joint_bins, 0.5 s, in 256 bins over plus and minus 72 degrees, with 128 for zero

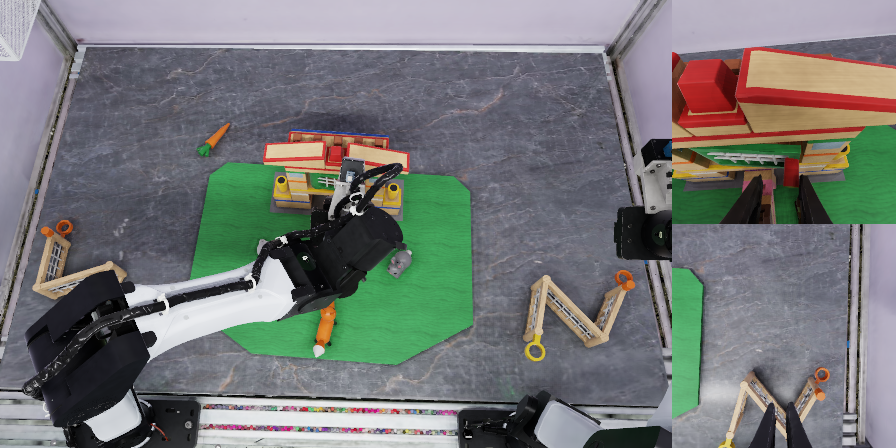R joints -28 75 73 -67 -11 -27, 268 -409 197, 41 0 -91, 1 -100 0, 9. L joints -59 105 67 -5 -44 -31, 340 -30 132, 86 -10 -51, -12 -99 -1, 27. Camera -1 -28 863, 38 3 -93, 3 -100 -2

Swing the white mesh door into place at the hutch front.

128 128 128 128 128 128 24 128 129 129 128 128 128 61
